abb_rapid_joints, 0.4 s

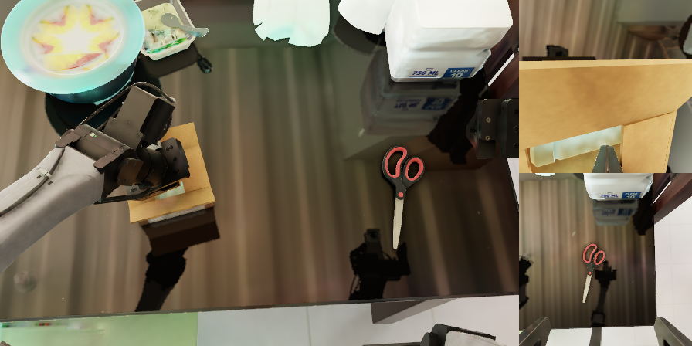R joints -14 77 99 -85 -5 -11, 273 -359 301, 45 -1 -89, -4 -100 0, 91. L joints -32 98 67 -37 9 -49, 321 89 79, 24 -32 -92, 21 -90 37, 0. Camera -4 -4 858, 38 -5 -92, -6 -100 4
T_ROB_R: MoveAbsJ [-14.0,76.8,98.8,-85.1,-5.0,-10.7], vmax, fine, tool0;
T_ROB_R: g_MoveTo 90.9;
T_ROB_L: MoveAbsJ [-31.7,97.8,67.1,-36.5,8.9,-48.6], vmax, fine, tool0;
T_ROB_L: g_MoveTo 0.0;

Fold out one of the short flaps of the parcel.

T_ROB_R: g_MoveTo 92.0;
T_ROB_L: MoveAbsJ [-32.3,97.2,70.1,-41.3,8.5,-49.6], vmax, fine, tool0;
